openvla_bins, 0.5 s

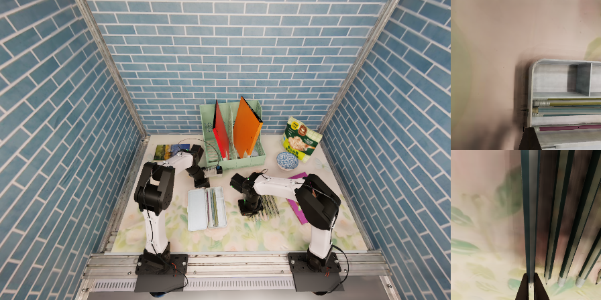R 109 306 868, -1 76 65, 99 -10 13, 5. L -89 183 945, 39 65 66, 19 64 -74, 0. Camera 885, 1 -64 -77

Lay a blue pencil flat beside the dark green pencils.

128 128 127 129 128 128 0 128 128 128 128 128 128 0
